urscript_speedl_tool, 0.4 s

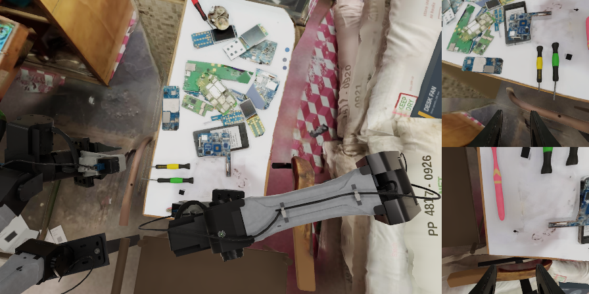R 20 717 23, 2 98 20, 6 -20 98, 43. L -232 688 138, 66 69 29, 5 34 -94, 31. Camera 829, 1 97 23, 100 -1 0

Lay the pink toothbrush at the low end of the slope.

halt
